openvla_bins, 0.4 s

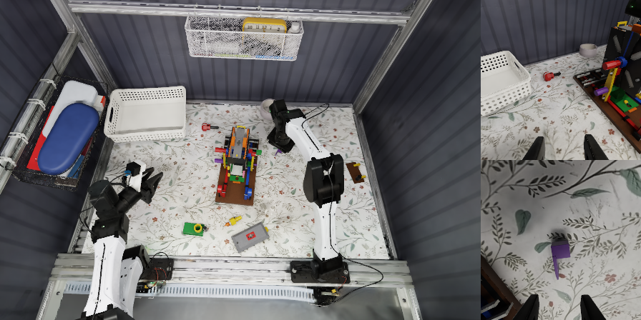R 163 -53 1071, 4 32 95, 80 56 -23, 37. L -282 44 860, 50 -61 62, 85 46 -23, 34. Camera 981, 2 -48 -88

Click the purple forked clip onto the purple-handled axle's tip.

133 125 134 128 124 119 101 128 128 128 128 128 128 95
